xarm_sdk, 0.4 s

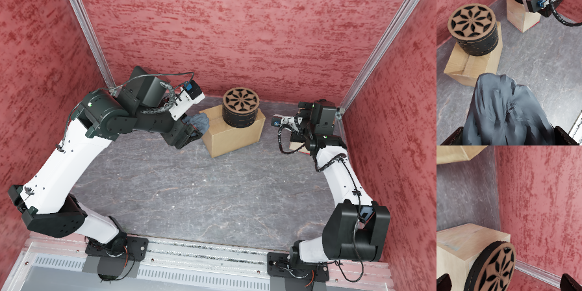R 447 -277 242, 85 9 -51, 52 -2 86, 95. L 245 69 389, 47 -55 -69, -76 -65 0, 74. Camera -159 -31 904, 56 3 -83, 10 -99 3
right.set_servo_cartesian([447.2, -276.5, 241.7, 121.0, -4.0, 93.9])
right.set_gripper_position(844)
left.set_servo_cartesian([245.1, 68.7, 389.5, -179.9, -46.3, -49.7])
left.set_gripper_position(651)

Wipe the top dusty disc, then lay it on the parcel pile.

right.set_servo_cartesian([457.9, -336.7, 211.0, 136.2, -2.2, 86.5])
right.set_gripper_position(850)
left.set_servo_cartesian([245.1, 68.7, 389.5, -179.9, -46.2, -49.7])
left.set_gripper_position(285)
